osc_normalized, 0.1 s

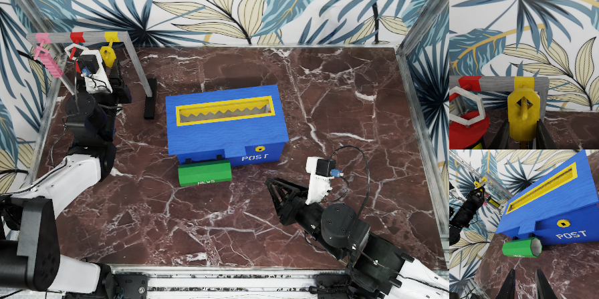R 210 -93 201, 74 61 -29, 29 -67 -68, 24. L 485 280 258, 100 1 1, 1 -100 0, 29. Camera 3 1 867, 40 2 -92, 0 -100 -2

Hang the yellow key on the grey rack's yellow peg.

[0.000, 0.000, 0.000, 0.000, 0.000, 0.000, 0.48, 0.017, 0.001, -0.006, 0.000, 0.000, 0.000, 1.00]
